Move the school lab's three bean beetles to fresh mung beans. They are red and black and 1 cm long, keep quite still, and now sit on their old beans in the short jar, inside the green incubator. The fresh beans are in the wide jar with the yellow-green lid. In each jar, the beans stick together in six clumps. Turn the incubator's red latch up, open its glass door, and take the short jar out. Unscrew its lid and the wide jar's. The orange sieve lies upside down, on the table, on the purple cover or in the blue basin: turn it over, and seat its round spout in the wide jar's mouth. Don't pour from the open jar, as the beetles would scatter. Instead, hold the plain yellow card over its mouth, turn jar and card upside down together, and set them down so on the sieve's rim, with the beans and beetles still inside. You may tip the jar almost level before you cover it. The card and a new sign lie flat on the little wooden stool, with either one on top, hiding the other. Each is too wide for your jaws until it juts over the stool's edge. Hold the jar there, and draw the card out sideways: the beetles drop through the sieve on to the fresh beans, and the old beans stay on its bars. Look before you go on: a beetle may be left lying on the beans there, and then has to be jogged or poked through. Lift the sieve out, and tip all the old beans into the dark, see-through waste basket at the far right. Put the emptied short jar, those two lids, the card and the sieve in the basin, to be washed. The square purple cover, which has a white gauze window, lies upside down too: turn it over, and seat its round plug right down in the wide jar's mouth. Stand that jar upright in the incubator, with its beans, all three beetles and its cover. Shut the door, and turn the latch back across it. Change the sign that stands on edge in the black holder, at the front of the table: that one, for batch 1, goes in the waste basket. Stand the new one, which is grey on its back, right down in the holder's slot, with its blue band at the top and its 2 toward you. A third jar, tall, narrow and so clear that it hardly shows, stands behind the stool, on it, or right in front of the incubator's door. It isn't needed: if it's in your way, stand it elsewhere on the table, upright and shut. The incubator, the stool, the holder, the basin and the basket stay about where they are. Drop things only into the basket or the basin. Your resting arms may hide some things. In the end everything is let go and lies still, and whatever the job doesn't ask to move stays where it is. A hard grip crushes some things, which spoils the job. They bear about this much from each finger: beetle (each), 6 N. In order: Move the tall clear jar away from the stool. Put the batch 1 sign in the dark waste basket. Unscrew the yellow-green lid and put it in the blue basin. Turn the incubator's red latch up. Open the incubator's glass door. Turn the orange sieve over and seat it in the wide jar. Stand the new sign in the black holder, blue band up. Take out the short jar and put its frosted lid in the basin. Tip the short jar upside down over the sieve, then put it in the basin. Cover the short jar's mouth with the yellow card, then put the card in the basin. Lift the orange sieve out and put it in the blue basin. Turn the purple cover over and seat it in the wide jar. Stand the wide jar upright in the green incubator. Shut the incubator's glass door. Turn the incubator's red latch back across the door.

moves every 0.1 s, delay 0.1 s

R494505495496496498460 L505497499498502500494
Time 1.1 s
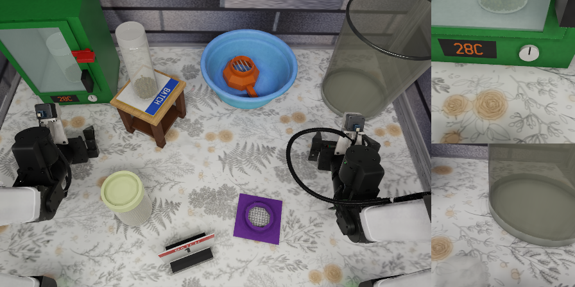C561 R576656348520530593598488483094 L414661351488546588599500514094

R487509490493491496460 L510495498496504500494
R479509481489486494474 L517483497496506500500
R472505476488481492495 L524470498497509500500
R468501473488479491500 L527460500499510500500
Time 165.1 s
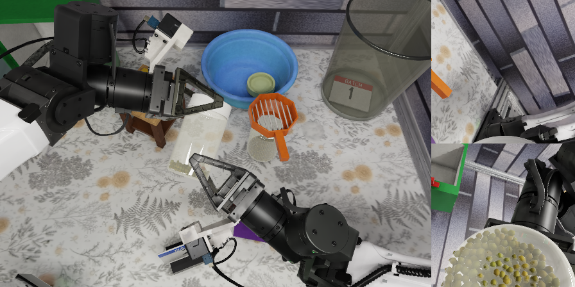C561 R493604305423478559495409459090 L501594322596528502526417450062

R494495506
R495495506501501501500
R494496507
R495496505
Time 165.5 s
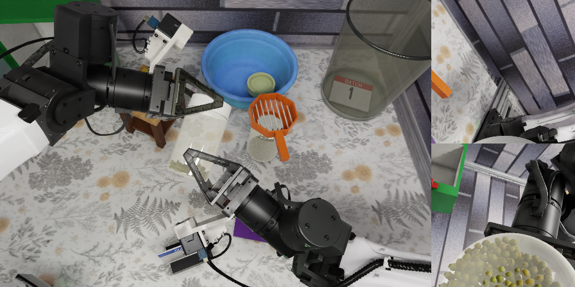C561 R491604306423478559495409459090 L501594322596528502526417450062

R497498504
R499497503
R500497503
R500497503
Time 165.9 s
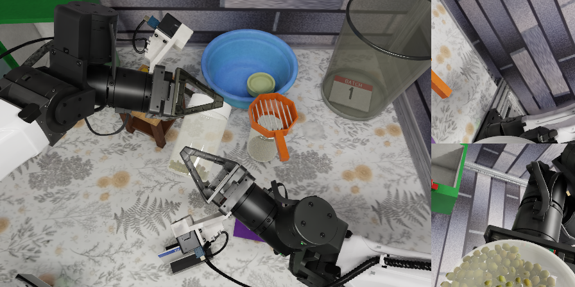C561 R490604307423478559495409459090 L501594322596528502526417450062

R500497503
R500497502
R500497501
R500498500
hold
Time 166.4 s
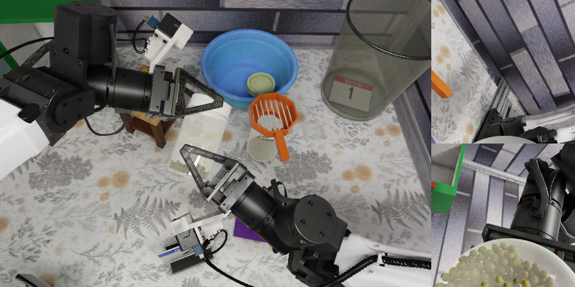C561 R490603307423477560496409459090 L501594322596528502526417450062

hold
hold
hold
R500501500501500499460
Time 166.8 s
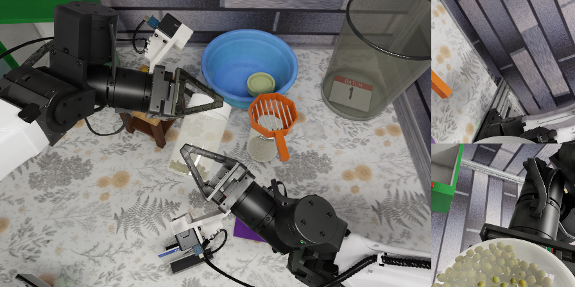C561 R490603307423476559496409459090 L501594322596528502526417450062

R500501500501500499460
R500501500500500499469
R500501500500500499478
R500501500500500499478
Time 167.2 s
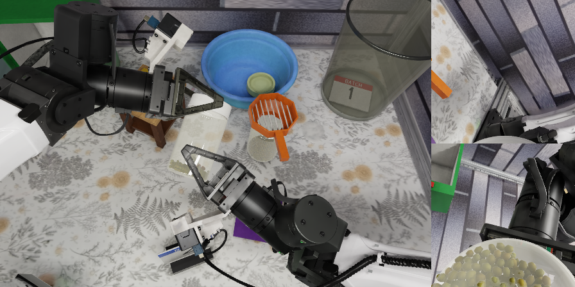C561 R490603307423476559496409458063 L501594322596528502526417450062

R500501500500500499478
R500502501 L500501500
R500503501
R501506502498503496490 L499505501500498503490
R502509503497505493490 L497509502500496506490
R502513503495507486490 L496511503501493513490
R503516504493510480490 L495512503503490518490
R506515504492512476490 L494511503504488523490
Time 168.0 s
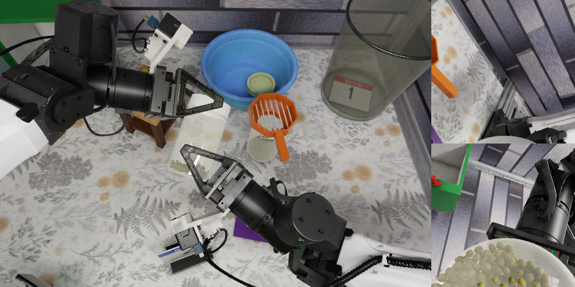C561 R490603308423481561490409460063 L501594322594532506531420449062

R507520504490514473490 L492516504505487526490
R508521504489515472490 L490518505505486528490
R509523504489515471490 L490519506505485528490
R509524504488515471490 L491519506505486528490
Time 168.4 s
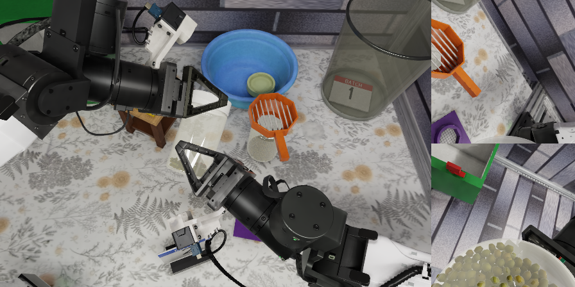C561 R490602308428499569469411467063 L500592322585549519551432447062

R509523502488514472490 L492517506505487528490
R508521501490512475490 L493515505504489525490
R506519500491511479490 L494515505504490522490
R505518499493508484490 L494515504502492517490
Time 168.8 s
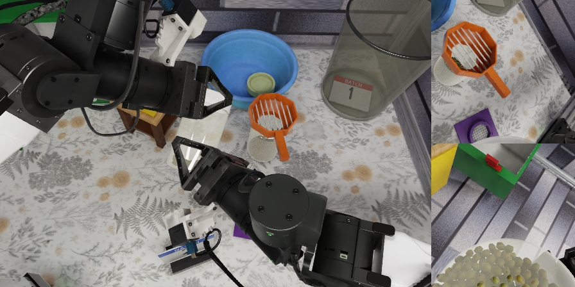C561 R491602308438519576448417479063 L501592323571563531569448449062

R504516498494506488490 L495513503501494513490
R504515498495504490490 L496512504500495511490
R504512498495504491490 L497509505501495510490
R504510499496505492490 L497507505501495509490
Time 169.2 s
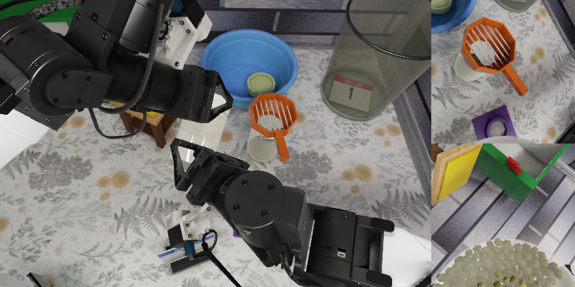C561 R491603308444529578438423484063 L500593323562570535576457451062

R504509498496505492490 L497506504501495509490
R504510498496505493490 L497507504501495509490
R505510498496505492490 L497507505501495509490
R505510498496505492490 L497507505501495509490
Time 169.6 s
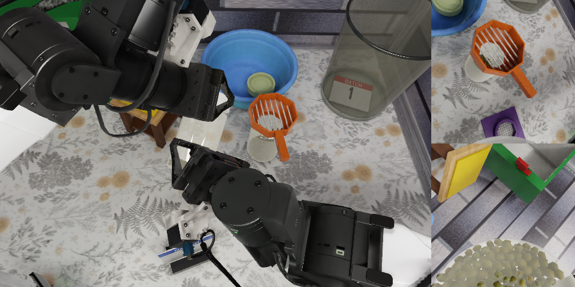C561 R492603308448533579433427487063 L501593324557572539579463452062

R505510498496505492490 L497506505501494509490
R504509498496505492490 L497506505501495509490
R505510498496505492490 L497507505501495509490
R505510498496505492490 L497507505501495509490
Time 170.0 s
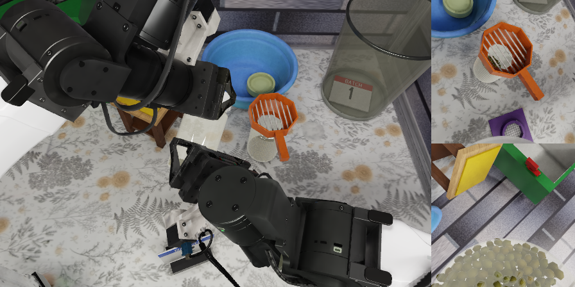C561 R492603308452538579429430491063 L501592325552574542583468453062

R505510498496505492490 L497507505501495510490
R504510497496505492490 L498506505501495510490
R504509497496505492490 L497506506501495509490
R503509497497504493490 L498506507501496508490
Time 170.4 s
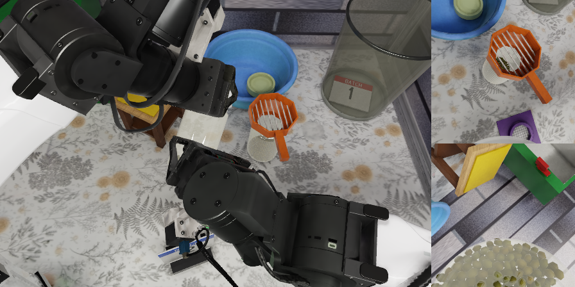C561 R492603309457542580425434495063 L501592326547576545586474455062

R503509497497503495490 L499506507500497507490
R503508497498502496490 L500506507500498506490
R503507498498502497490 L500507506499498505490
R501503498 L501509506499498504490
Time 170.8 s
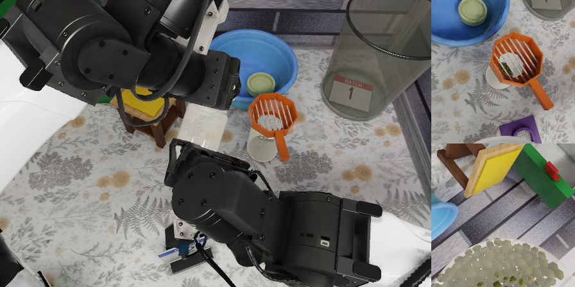C561 R492605308460546580422437497063 L502590327545576547586476456062

R500502499499501501490 L503508506499499503490
R499502499 L503508506499499503490
R500502499 L502508505499499503490
L500510504498499504490
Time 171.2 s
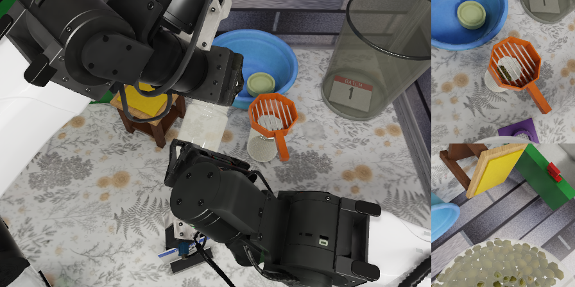C561 R492605308461546580422438498063 L503589328546575547586476455062

R500502499 L499512503498499504490
R500502499 L499512503498499504490
L499512502498499504490
R500502499 L499512502498499504490
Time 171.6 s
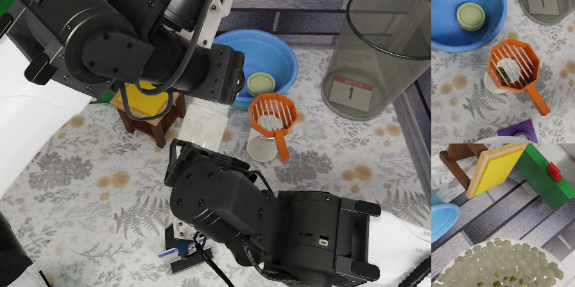C561 R492605308461546580422437498063 L504588329546575547586475455062

L499512502498499504490
L498511502498499504490
L498508501499499503490
L498505501
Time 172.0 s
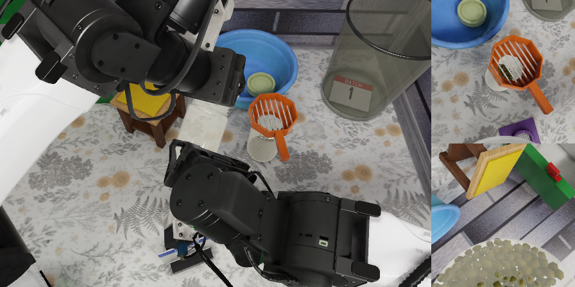C561 R492605308461546579423437499063 L504590329544577546587477456062

L498502501
hold
hold
hold
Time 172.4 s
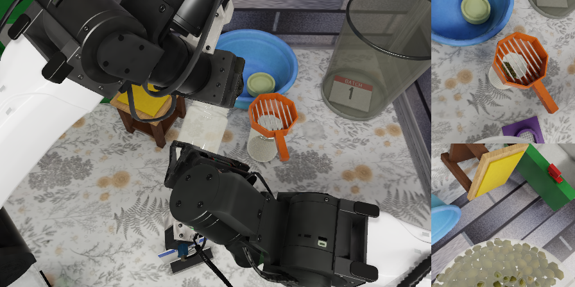C561 R492606308461547579422437499063 L503592329543578546587478457062

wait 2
L500498499
L500498499
L500498500
L500498500
L500498499
L500498500
L500498500
L500498500
L500498500
L503495510502500497490
L506492520505500495490
L507491534507499493490
L507492546508498492490
L507496549508497493490
